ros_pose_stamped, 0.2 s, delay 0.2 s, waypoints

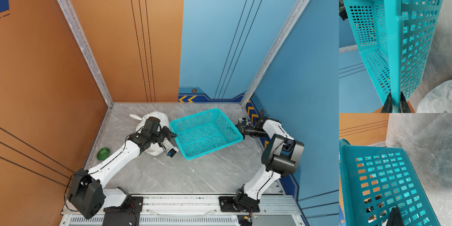R 370 -303 173, 38 87 -32, -33 -19 -92, 0. L 290 35 212, 37 -76 -53, -22 49 -84, 11. Camera -115 63 880, 65 0 -76, 0 -100 0
right_pose: {position: {x: 0.3705, y: -0.3025, z: 0.1734}, orientation: {x: -0.771, y: 0.255, z: -0.053, w: 0.581}}
right_gripper: {position: 0.0000}
left_pose: {position: {x: 0.2899, y: 0.0352, z: 0.2123}, orientation: {x: -0.188, y: 0.855, z: -0.469, w: 0.112}}
left_gripper: {position: 0.0107}

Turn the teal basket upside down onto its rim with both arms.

right_pose: {position: {x: 0.3647, y: -0.2799, z: 0.1915}, orientation: {x: -0.742, y: 0.277, z: -0.006, w: 0.610}}
left_pose: {position: {x: 0.2867, y: 0.0310, z: 0.2262}, orientation: {x: -0.164, y: 0.854, z: -0.481, w: 0.109}}
left_gripper: {position: 0.0000}
